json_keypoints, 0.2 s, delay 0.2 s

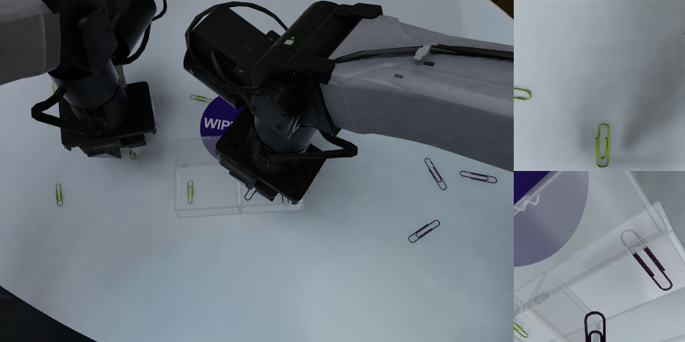R 236 7 56, -3 17 -98, -57 -81 -12, 9. L 302 176 29, -3 2 -100, 19 -98 -3, 21. Camera 55 18 567, 36 -2 -93, -4 -100 0
{"right": {"points": [239.1, -13.1, 174.3, 244.0, 19.1, 57.9, 227.5, -4.4, 54.3]}, "left": {"points": [306.2, 173.4, 148.7, 306.1, 155.6, 28.2, 298.4, 196.1, 29.3]}}

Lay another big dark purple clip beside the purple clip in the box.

{"right": {"points": [240.0, -14.2, 157.0, 244.2, 16.5, 40.5, 231.4, -3.1, 37.3]}, "left": {"points": [309.0, 172.3, 128.7, 313.2, 153.2, 8.5, 305.3, 194.1, 9.0]}}
